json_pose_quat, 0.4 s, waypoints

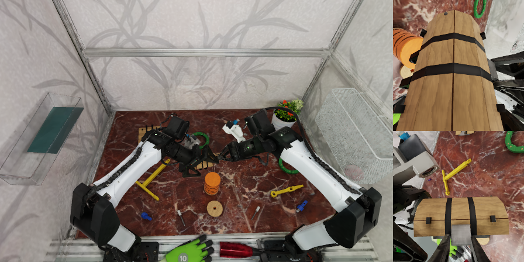R 270 -42 244, 11 72 -69, 43 -66 -62, 23. L 233 20 233, -12 -78 -62, 11 -63 77, 93. Camera -124 66 885, 63 -1 -78, -1 -100 1
{"right": {"position": [0.270, -0.042, 0.244], "rotation": [0.371, -0.900, -0.184, -0.135], "gripper": 0.023}, "left": {"position": [0.233, 0.020, 0.233], "rotation": [0.430, 0.899, 0.024, -0.079], "gripper": 0.093}}

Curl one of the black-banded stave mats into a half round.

{"right": {"position": [0.247, -0.049, 0.228], "rotation": [0.363, -0.913, -0.172, -0.076], "gripper": 0.000}, "left": {"position": [0.235, 0.020, 0.233], "rotation": [0.429, 0.902, 0.023, -0.046]}}
